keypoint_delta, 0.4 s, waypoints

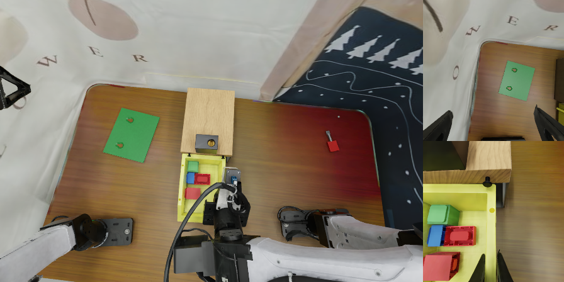R 39 525 15, -2 76 65, 100 7 -5, 11. L -360 294 172, -1 88 48, 100 0 3, 92. Camera 609, 2 96 27, 100 -2 0

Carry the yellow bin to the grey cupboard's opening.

R509506527520499503498496504 L500500500
